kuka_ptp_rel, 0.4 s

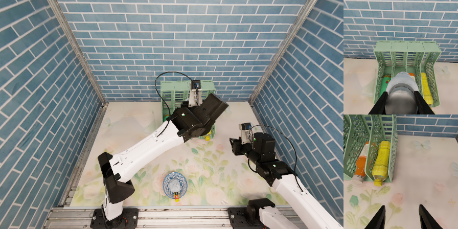R joints 7 50 33 -17 1 0, 302 -268 177, 82 9 -57, 12 -99 1, 46. L joints -58 111 124 -54 -54 -36, 363 -25 376, 93 5 -37, 6 -100 2, 37. Camera -53 61 800, 64 -1 -77, -1 -100 1

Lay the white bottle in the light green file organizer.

R: PTP_REL {A1 0.24, A2 0.16, A3 0.13, A4 -0.02, A5 0.15, A6 -0.05}
R: GRIP(47.1)
L: PTP_REL {A1 0.07, A2 0.01, A3 -0.01, A4 -0.06, A5 -0.16, A6 0.04}
L: GRIP(20.1)
